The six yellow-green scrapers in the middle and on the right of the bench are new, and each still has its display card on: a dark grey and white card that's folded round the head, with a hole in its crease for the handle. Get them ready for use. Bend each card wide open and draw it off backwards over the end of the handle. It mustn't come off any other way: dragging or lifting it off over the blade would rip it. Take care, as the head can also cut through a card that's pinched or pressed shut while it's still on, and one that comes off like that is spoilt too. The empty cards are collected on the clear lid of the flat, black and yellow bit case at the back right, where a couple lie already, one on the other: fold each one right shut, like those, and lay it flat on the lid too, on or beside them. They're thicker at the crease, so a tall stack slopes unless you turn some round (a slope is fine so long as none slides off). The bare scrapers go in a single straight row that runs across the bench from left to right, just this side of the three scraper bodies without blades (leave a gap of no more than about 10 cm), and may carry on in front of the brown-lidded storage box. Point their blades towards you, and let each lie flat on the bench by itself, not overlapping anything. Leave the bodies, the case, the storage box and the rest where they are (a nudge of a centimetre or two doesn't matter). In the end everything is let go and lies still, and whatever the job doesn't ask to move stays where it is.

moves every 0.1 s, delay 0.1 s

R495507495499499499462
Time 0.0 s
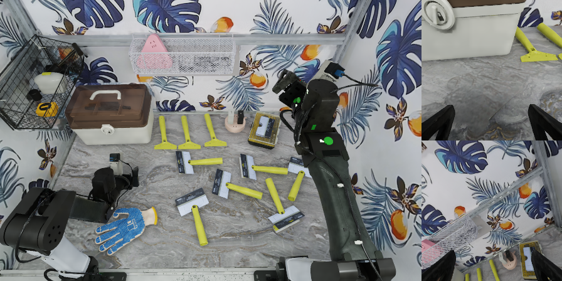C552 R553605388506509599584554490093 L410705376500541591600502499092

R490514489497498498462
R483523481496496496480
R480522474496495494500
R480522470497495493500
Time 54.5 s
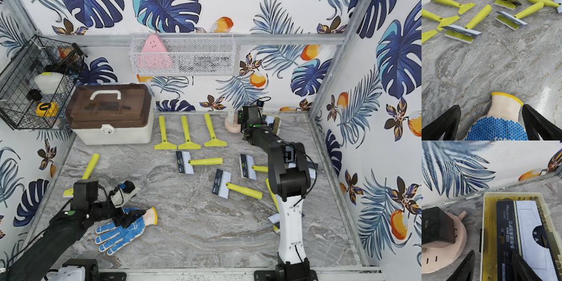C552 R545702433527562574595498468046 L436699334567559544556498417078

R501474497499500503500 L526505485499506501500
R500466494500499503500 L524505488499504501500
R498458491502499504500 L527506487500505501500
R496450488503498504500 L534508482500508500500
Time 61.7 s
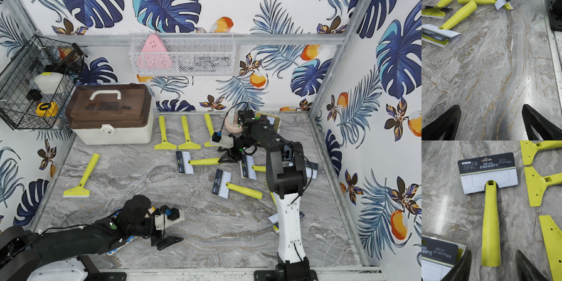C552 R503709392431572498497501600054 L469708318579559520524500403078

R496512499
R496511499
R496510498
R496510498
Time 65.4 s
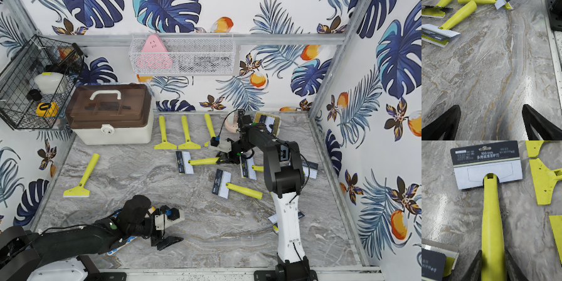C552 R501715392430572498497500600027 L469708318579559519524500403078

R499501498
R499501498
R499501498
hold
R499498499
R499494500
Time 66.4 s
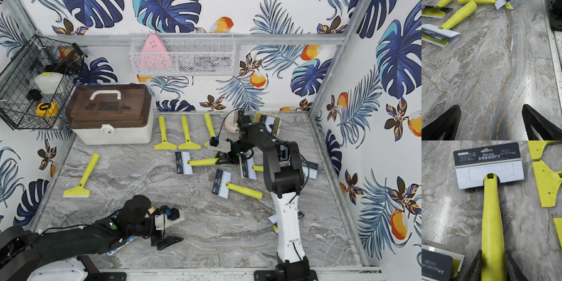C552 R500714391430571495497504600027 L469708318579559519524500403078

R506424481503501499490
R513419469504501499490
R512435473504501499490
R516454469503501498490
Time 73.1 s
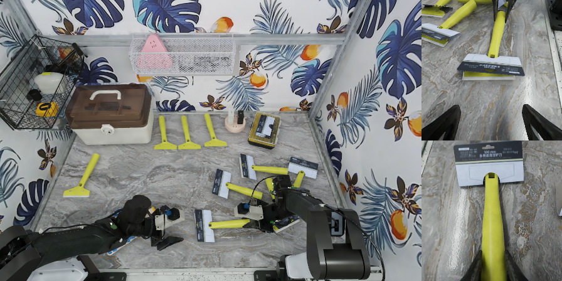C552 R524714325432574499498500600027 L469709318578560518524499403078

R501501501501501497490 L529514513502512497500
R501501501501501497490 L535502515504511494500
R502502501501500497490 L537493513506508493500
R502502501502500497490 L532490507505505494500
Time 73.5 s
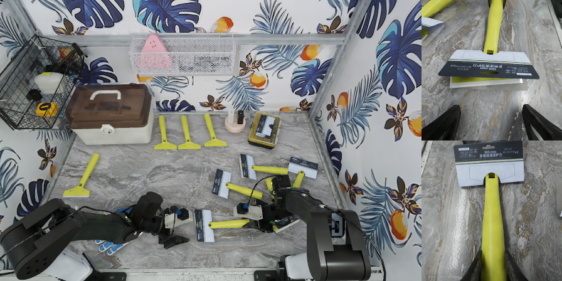C552 R524714325433574499498501600027 L475716321578562510516496401078

R502502501502500497490 L529490504503503496500
R502502501502500497490 L524486507502501497500
R502502501 L522481509
R503502501 L522482509
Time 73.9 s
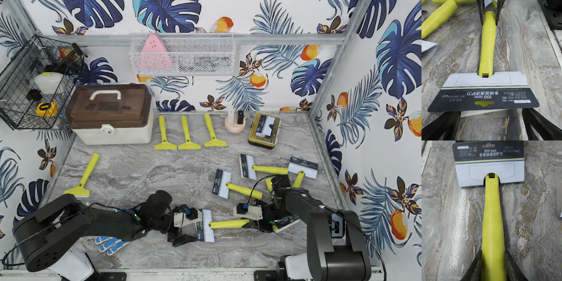C552 R524714325433574499498500600027 L483713321581559507510499400078

R503502501 L524484507
R503502501 L527489507
R503502501 L529495507
R503502501 L528502507499497502500
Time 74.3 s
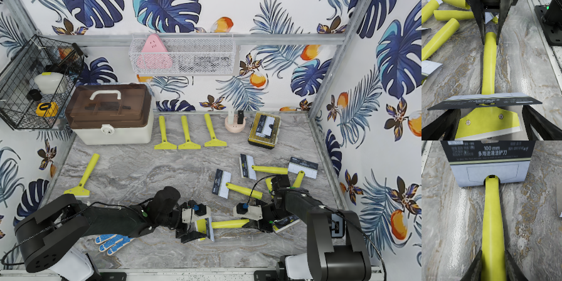C552 R524714325433575499498500600027 L491708322582557507509500400078

R503502501 L527506508499497502500
R502502501 L522506508500497502500
R502503500 L517505508500497502500
R502503500 L503506506500497508500
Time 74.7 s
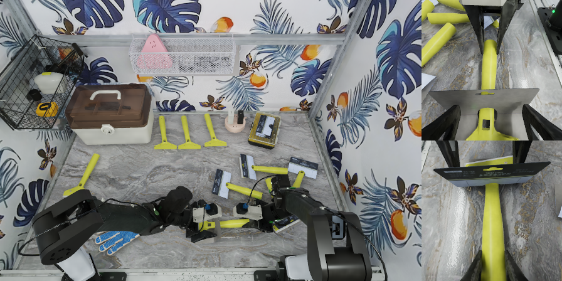C552 R524714325434575499498499600027 L498709322581559507509499400078

R502503500 L492507505499497514500
R502503500500500500490 L482511504499498520500
R502502500500500501490 L475513502499498524500
R502501500500500503490 L479517502500499523500
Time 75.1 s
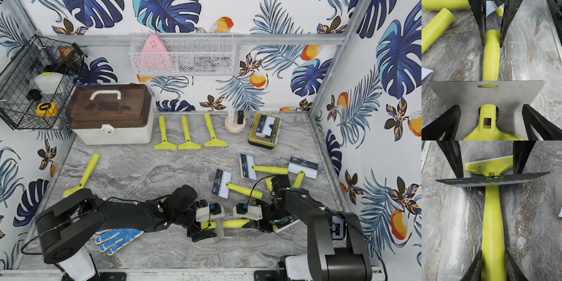C552 R524714325434575499499500600027 L497712323573568506511498401078

R501501500499499504490 L484522502500499521500
R499501499499499504490 L490525501500500518500
R496500499499499504490 L493529501500500516500
R492499499500499503490 L494524501500500511500
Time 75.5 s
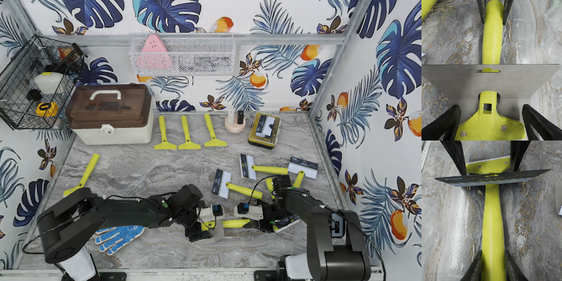C552 R524714325433574499499500600027 L494716323560579506511499401078

R488499499500499503490 L495517502500500507500
R484500499 L494515501500500504500
R482500499 L495514500500501501500
R487499500 L495514500
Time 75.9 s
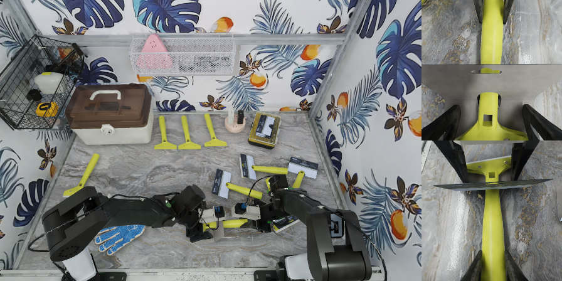C552 R522714325433574499498500600027 L494717323559581506511500401078

R488499500 L496512500499502497500
R489499501 L495511498499503496500
R488499500 L496509497498504494500
R488498501 L496508496498504494500
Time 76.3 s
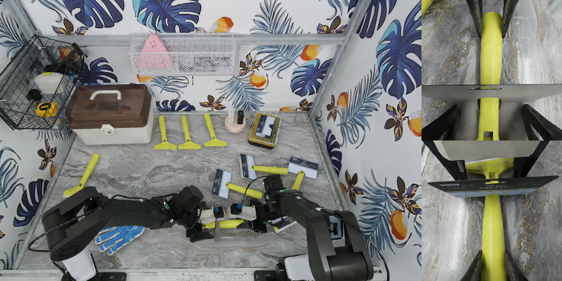C552 R518715324433574498498500600027 L495717323564577506509501400078

R488498500 L496507496499504494500
R488498501 L496505496499504494500
R489498500 L496505496498504495500
R491499500500500503490 L496505496498503497500
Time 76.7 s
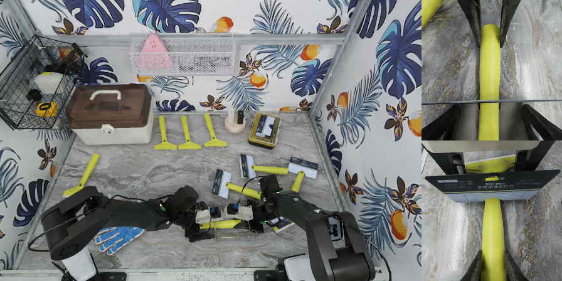C552 R516715324434575499498501600027 L495717323570571505506501400078

R493499500500500503490 L497505496498503499500
R495499500500500503490 L497506496
R495499500500500503490 L497506496
R495499499499500503490 L497506496
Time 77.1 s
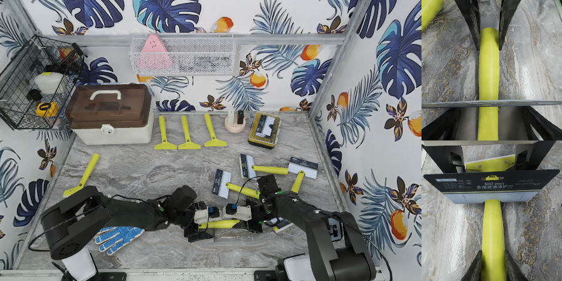C552 R515715324434575499499500600027 L495717323571570504506501400078

R496498499499500503490 L498506496
R496498499499500503490 L497506496
R496498499499499503490 L497506496
R496498499499499503490 L497506497
R496498499499499503490 L497506496
R496498499499499503490 L498506496
R496498499499500503490 L498506496
R496498499499499503490 L497506496
R496498499499499503490 L497506497
R496498499500500503490 L497506497
R496498499500500503490 L497506496
R496498499499500503490 L498506496
R496498499499500503490 L498506496
R496498499499500503490 L497506496
R496498499499500503490 L497506497
R496498499499500503490 L497506497
R496498499499500503490 L497506496
R496498499499500503490 L498506496
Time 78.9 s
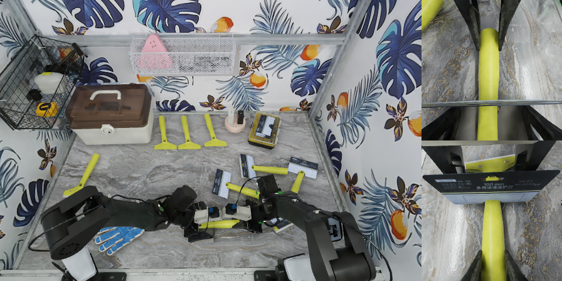C552 R515715324434575499499500600027 L495717323571570504505501400078

R496498499500499503490 L498506496
R497498500500499503490 L497506496
R497498500 L497506497498502501460
R497498500 L497506497498502501460
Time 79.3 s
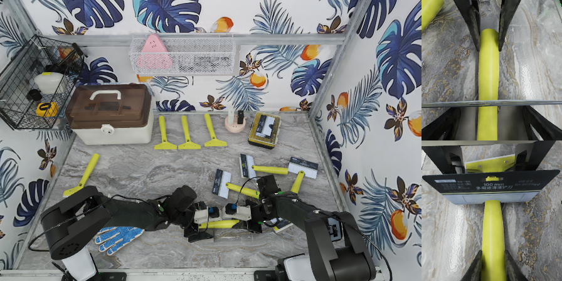C552 R515715324433574499499500600027 L495717323571570504506501400069

R497498499 L497506496498502501460
R498498499 L497506497498501501461
R498498499 L497506496498501501470
R498498500 L498506495498502501477
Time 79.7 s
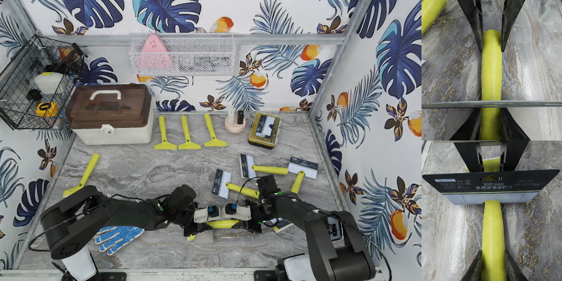C552 R515715324433574499499501600027 L495717324571570505506501400023

R498498500 L498506495498502501477
R499498500 L498506495498502501477
R499498500 L498506495
R499498500 L498506495
R499498500 L498506495
R498498500 L498506495
R499498500 L498506495
R499498500 L498505495
R499498500 L498505496
R498497500 L498505496
R498498500 L498505496
R499497500 L498505496
R499497500 L498505496
R498497500 L498505496
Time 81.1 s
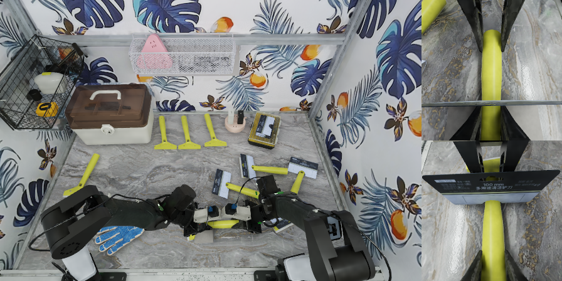C552 R515715324433574499499501600027 L495717324572569505505501400023

R498497500 L498505496
R498497500 L498505496
R498497500 L498505496
R498497500 L498505496
R498497500 L498505496
R498497500 L498505496
R499497500 L498505496
R499497500 L498505496
R499498500 L498505496
R498498500 L498505496
R498497500 L498505496
R499498500 L498505496
R499498500 L498505496
R499498500500500502524 L498505496
R498498500500499502524 L498505496
R498498500500499502522 L498505496
L496505497498499503490
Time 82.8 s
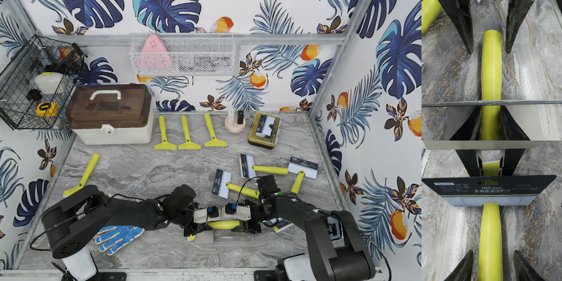C552 R514715324432573499499501600050 L495717324573569503503501400023

L496505498498498503490
L496505498499498503490
L496505498499498503490
L496505498499498503490
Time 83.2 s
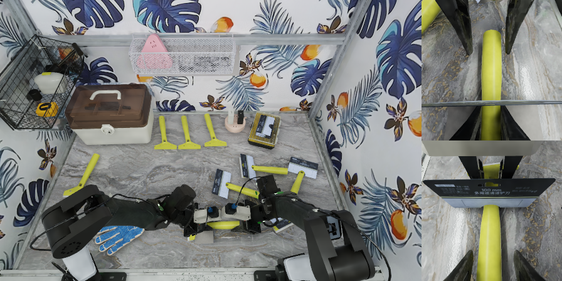C552 R514714324431572498498501600050 L495717324573568503503501400023

R502498501 L496505498498498503490
R503497501 L496505498498498503490
R511488500 L496503499499498503490
R518480501 L496501499499498503490
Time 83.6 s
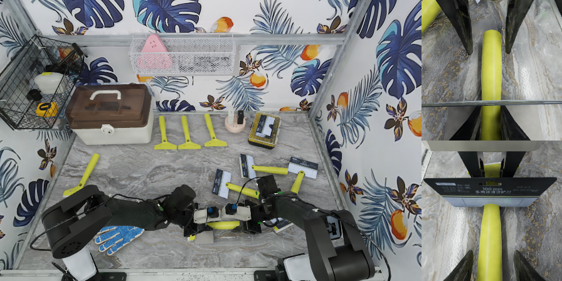C552 R515714324431573498498501600050 L495717323573568503503501400023

R518468500503503500500 L496490499499498503490
R514461496505504501500 L496480499499498503490
R505456491507507503500 L496464500499498503490
R498455490508510504500 L498450504500497501490
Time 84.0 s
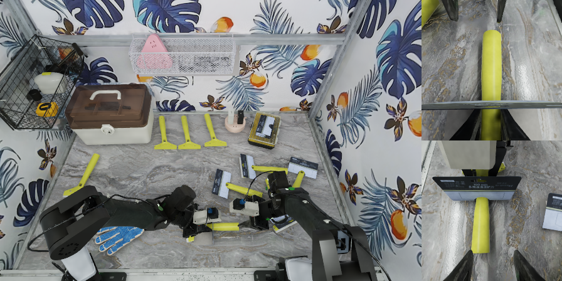C552 R520706326431572506502495600050 L494716321571571500502498400023

R494455491508514505500 L501437516503492498490
R492456493507517505500 L503428526505487494490
R492460493505518505500 L499435537506480494490
R494463496504520504500 L494446544506474495490
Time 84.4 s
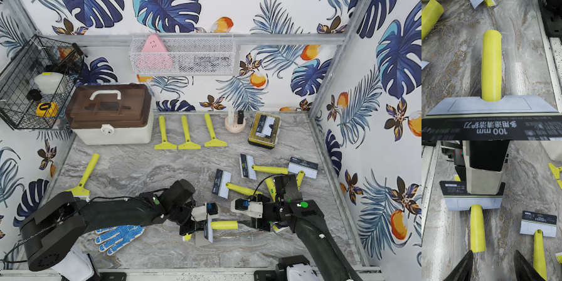C552 R517690323428565523512479597050 L492705321568573500505495400023

R493468504505522504500 L490460551506470496490
R490470511507524504500 L488465555507467495490
R484473523511526505500 L489464557509466494490
R481478533513528506500 L490460558510466492490
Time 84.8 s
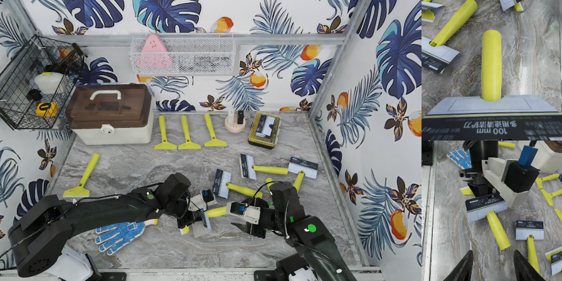C552 R512681319428560534522474594050 L488702328564576514527494404023

R480480540515531507500 L490455559511466492490
R480480544516532508500 L490450561512466491490
R481476545517532509500 L492445559513467490490
R483473544518530511500 L493444554513470490490
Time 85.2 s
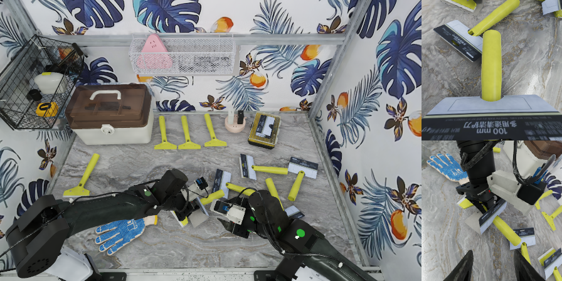C552 R502679323433556549535466587050 L483701338556577530552497414023

R489472539517527512500 L493448547512475491490
R492473534515523512500 L495453538511481492490
R495476530512519511500 L497456532511485492490
R495476525511515511500 L499458528510488492490
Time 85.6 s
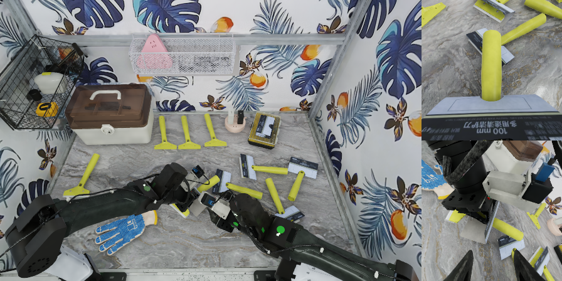C552 R496679330441550564549459577050 L481697345550576541565498424023

R496478521509513510500 L500459526510490492490
R495479518509511509500 L501458526511490492490
R497480514508509509500 L502458526511491492490
R498481514507508508500 L502459525511492492490
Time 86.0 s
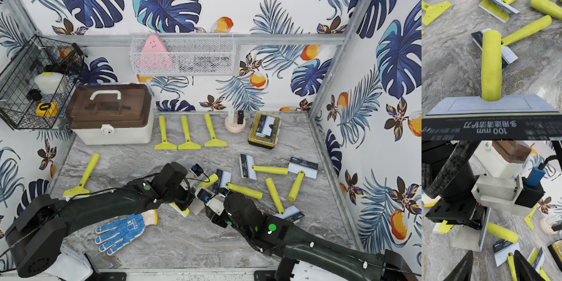C552 R493678334445546570555456571050 L480697346548577543568498427023

R498482514506507508500 L502459524511492492490
R497485515505507508500 L502460524511493492490
R499485513505506507500 L502460524511493492490
R500482511506506508500 L502460524511493492490
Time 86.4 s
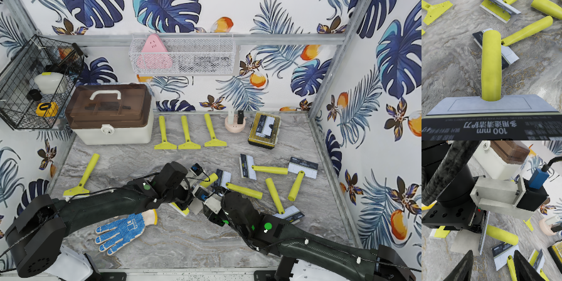C552 R492679336445545571555456571050 L480697346548577543568498427023

R501480510506506508500 L503460523511493492490
R501481509505506507500 L503460523511493491490
R502483509505506507500 L503460523511493491490
R502483508505506507500 L503460524511493491490
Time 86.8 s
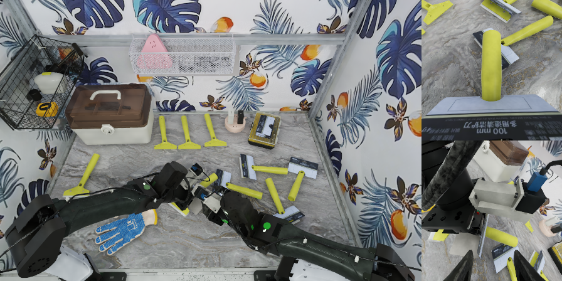C552 R491678336445544571556456570050 L480697346548577543568498427023

R502483508505506507500 L503460524512493492490
R502484508505506506500 L503460524512493492490
R503484509504506506500 L503460523512493491490
R503484509504506506500 L503460523511493491490
R503484509504506506500 L503460523511493491490
R503484508504506506500 L503460523511493491490
R503484508504506506500 L503460523512493491490
R502485508504505506500 L503460523512493491490
R502485507504505506500 L504462521511494492490
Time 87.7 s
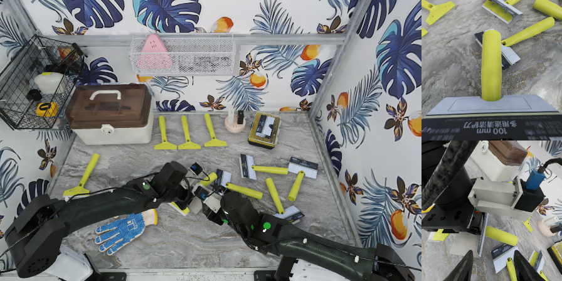C552 R492678336445543572557456570050 L479696347547576545570499428023

R502485507504505506500 L505465519510495492490
R502486507504505505500 L504467519509495493490
R502486506504504505500 L504468518509495493490
R502486506504504505500 L504468518509495493490
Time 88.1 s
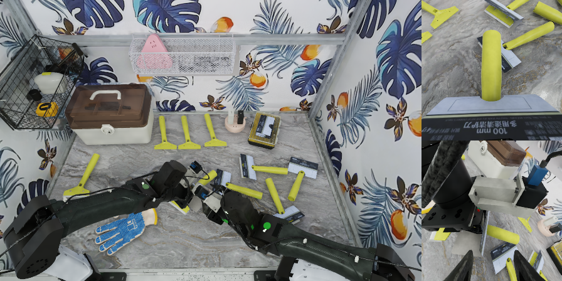C552 R492677336445543572557456569050 L480694348548575546570499429023

R502487506504504505500 L504469517509496493490
R502487506504504505500 L504469517509496493490
R502487506504504505500 L504469517509496493490
R502487506503504505500 L504469517509496493490
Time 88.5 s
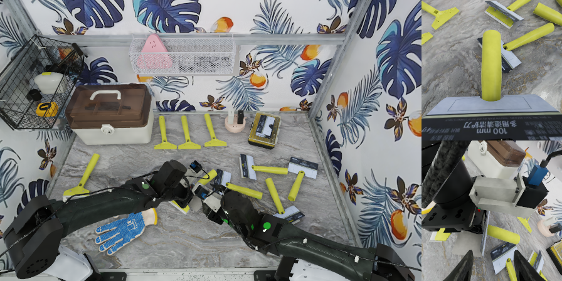C552 R491677337445542572557456569050 L480694348548575546570499429023

R502488506503504505500 L504469517509496493490
R502488506503504505500 L504472515508496494490
R502488505503504505500 L503479510506497495490
R502488505503504505500 L502487507504498497490
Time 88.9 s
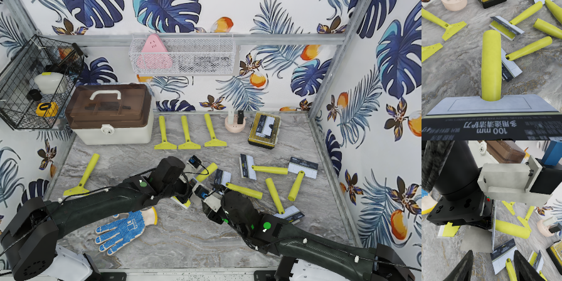C552 R492677337445542572558456569050 L481688351550570551572500430023

R502488505503504505500 L500493505502498498490
R502488505503504505500 L501492506503498498490
R502488505503504505500 L501489507503498497490
R501488505503504504500 L502490506503498497490
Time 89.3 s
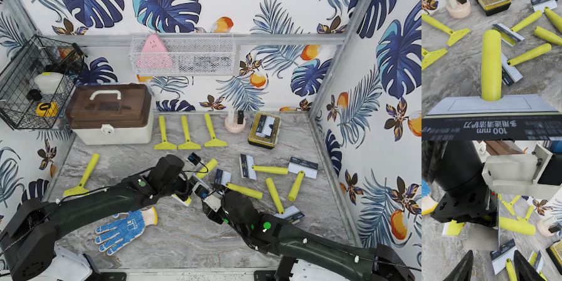C552 R492677337445541573558457569050 L481686352550568554573501431023

R501490504503503503500 L501492504502498498490
R501492502502502502500 L501494503
R501494502 L501496502
R500495501 L501496501
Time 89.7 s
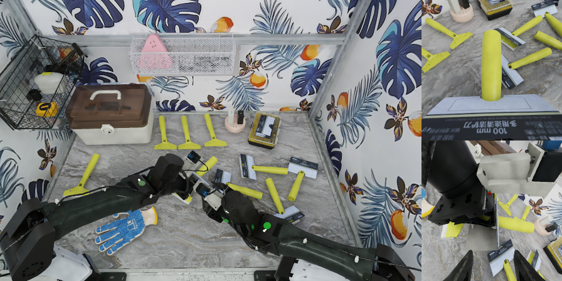C552 R492675338447539575561457566050 L481685354550566555574501432023

R500495501 L501497501
R500495501 L501498500
R500495501 L501498500
R500495500
R499495500
R500495501
R500495501
R500495501
R499495500
R499495500
R500495501
R500495501
R500495501
R499495500
R499495500
R499495500
R500495501
R500495501
R500495501
R499495500
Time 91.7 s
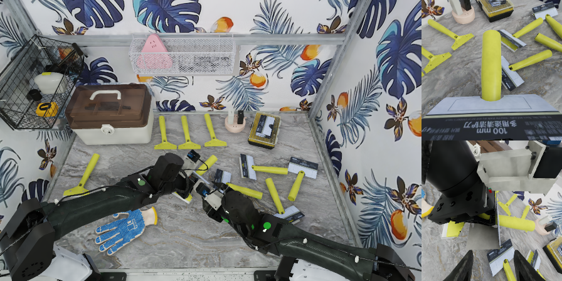C552 R492675338447539575562457566050 L481684354550566556574501433023

R500495503
R500494506501499502500
R497495512501498502500
R494497516501496501500
R491498512501495500500
R487498509501495500500
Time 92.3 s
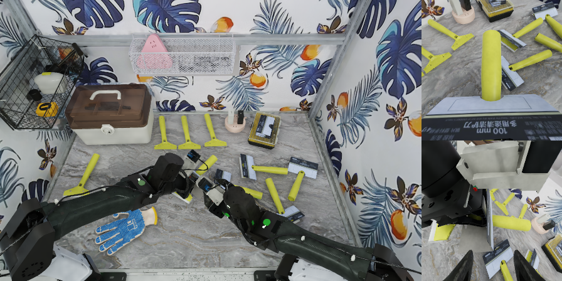C552 R494676342449539576564458564050 L481684354550566556574501433023

R485494507502495501500
R486494508503496501500
R488495508503496501500
R489495507502497501500
